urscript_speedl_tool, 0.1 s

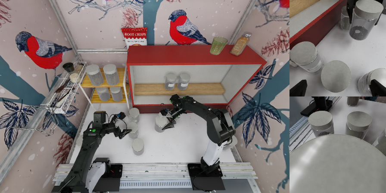R 106 728 377, -78 53 -35, -40 2 92, 80. L -115 690 349, 74 51 43, 51 -1 -86, 92. Camera 883, 0 76 65, 100 0 0

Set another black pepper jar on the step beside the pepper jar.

speedl(in_tool([0.004, 0.045, -0.139, -0.56, -0.03, 0.30]), a=5) # right
rq_move(50) # right
speedl(in_tool([0.000, 0.000, 0.000, 0.00, 0.00, 0.00]), a=5) # left
rq_move(0) # left
